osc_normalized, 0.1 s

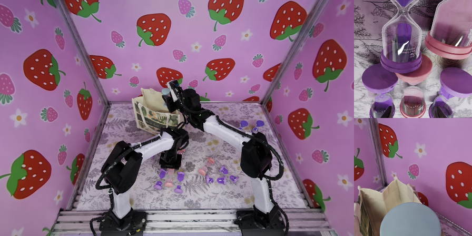R 499 112 313, 76 63 -14, 64 -77 0, 35. L 215 96 72, -18 2 -98, -12 -99 0, 42. Camera -117 67 880, 64 -1 -77, -1 -100 0

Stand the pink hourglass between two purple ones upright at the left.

[0.000, 0.000, 0.000, 0.000, 0.000, 0.000, 1.00, 0.000, 0.000, 0.000, 0.000, 0.000, 0.000, 0.11]
